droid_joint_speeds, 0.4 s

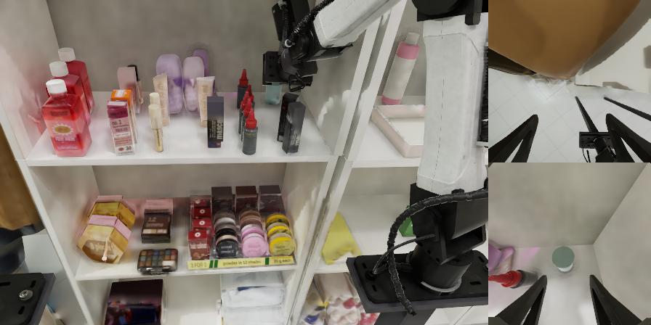R joints 20 112 66 7 19 14, 503 -187 91, 81 -6 -58, -6 -100 1, 61. L joints 41 90 110 -89 18 36, 270 480 305, 45 -1 -89, 3 -100 3, 94. Camera -257 2 420, 79 -12 -61, -10 -99 5

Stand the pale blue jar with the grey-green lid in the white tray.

[0.00, 0.07, 0.02, 0.01, 0.00, 0.00, 0.35, 0.00, 0.00, 0.00, 0.00, 0.00, 0.00, 0.00]
